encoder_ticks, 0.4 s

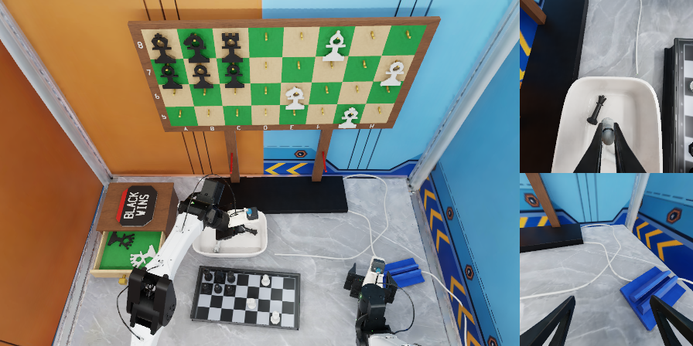R joints 3 90 19 46 20 5, 371 -337 80, 87 -29 -39, -29 -96 6, 94. L joints -18 139 127 -56 30 63, 501 57 96, 15 -57 -81, -99 -9 -11, 15. Camera 4 -18 1129, 57 1 -82, 1 -100 -1
2081,3073,2269,2575,2280,2108,94,1844,3627,3498,1411,2392,2766,15

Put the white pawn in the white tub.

2081,3073,2269,2575,2280,2108,94,1847,3678,3506,1382,2405,2786,11
